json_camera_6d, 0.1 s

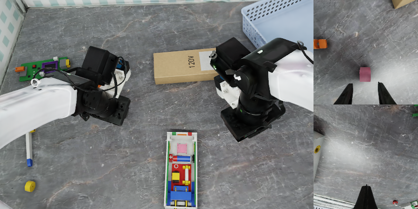R 195 60 655, 13 50 86, 89 -44 12, 0. L -101 17 765, 21 17 96, 92 29 -25, 38. Camera 713, -9 -47 -88
{"right": {"position": [0.195, 0.060, 0.655], "rotation": [-0.440, -0.748, 0.496, 0.889, -0.440, 0.124], "gripper": 0.000}, "left": {"position": [-0.101, 0.017, 0.765], "rotation": [0.320, -0.942, 0.101, 0.924, 0.287, -0.252], "gripper": 0.038}}

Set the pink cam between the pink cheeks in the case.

{"right": {"position": [0.195, 0.060, 0.655], "rotation": [-0.440, -0.749, 0.496, 0.889, -0.441, 0.125], "gripper": 0.000}, "left": {"position": [-0.096, 0.014, 0.776], "rotation": [0.319, -0.943, 0.094, 0.924, 0.288, -0.250], "gripper": 0.038}}
